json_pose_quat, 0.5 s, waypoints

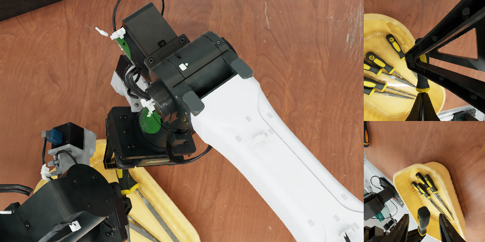R 261 100 122, -33 45 -83, 32 -78 -54, 42. L 203 91 120, 38 -37 -85, 27 -83 49, 3. Camera 144 0 756, 28 5 -96, 18 -98 0
{"right": {"position": [0.261, 0.100, 0.122], "rotation": [0.264, -0.935, -0.205, 0.118], "gripper": 0.042}, "left": {"position": [0.203, 0.091, 0.120], "rotation": [0.228, 0.944, 0.180, 0.158], "gripper": 0.003}}

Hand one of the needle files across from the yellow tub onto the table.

{"right": {"position": [0.260, 0.099, 0.121], "rotation": [0.267, -0.935, -0.206, 0.114]}, "left": {"rotation": [0.228, 0.944, 0.181, 0.157], "gripper": 0.000}}
